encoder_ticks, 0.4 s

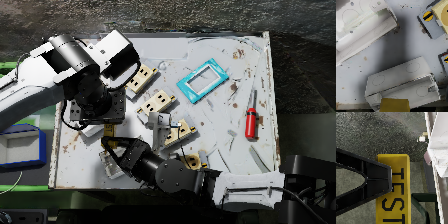R joints 78 124 61 57 18 94, 169 141 776, 50 86 -11, -10 -8 -99, 23. L joints -47 104 89 -75 6 -48, 219 142 785, -6 -7 -100, 2 -100 6, 38. Camera -1 -8 1504, 31 4 -95, 1 -100 -3
2937,3462,2740,2691,2252,3120,23,1516,3235,3063,1198,2113,1502,38

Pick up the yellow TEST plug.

2937,3462,2739,2701,2252,3120,12,1516,3235,3063,1198,2113,1502,39
